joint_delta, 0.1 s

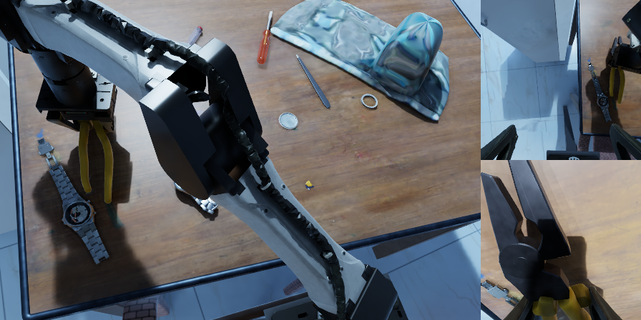R joints 38 153 147 -86 -1 51, 389 79 34, -3 -1 -100, -22 -98 2, 52. L joints 14 78 98 -84 5 10, 273 280 300, 44 2 -90, 4 -100 0, 93. Camera 41 -21 542, 41 -22 -89, -26 -96 12

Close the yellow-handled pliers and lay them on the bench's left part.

R497478487508506502460
